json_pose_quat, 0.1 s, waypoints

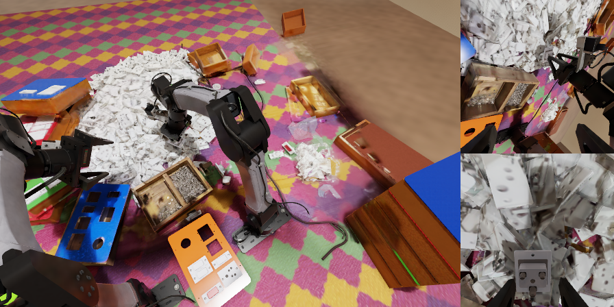R 428 -112 94, 30 11 -95, 53 -84 7, 47. L 323 103 249, 26 -65 -72, 43 -59 69, 83. Camera -108 3 707, 47 -32 -82, -55 -83 0
{"right": {"position": [0.428, -0.112, 0.094], "rotation": [0.011, -0.946, -0.280, -0.164], "gripper": 0.047}, "left": {"position": [0.323, 0.103, 0.249], "rotation": [0.374, 0.890, 0.258, 0.039], "gripper": 0.083}}

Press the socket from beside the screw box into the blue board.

{"right": {"position": [0.427, -0.109, 0.080], "rotation": [0.023, -0.946, -0.281, -0.163], "gripper": 0.048}, "left": {"position": [0.324, 0.103, 0.249], "rotation": [0.373, 0.890, 0.258, 0.039], "gripper": 0.082}}
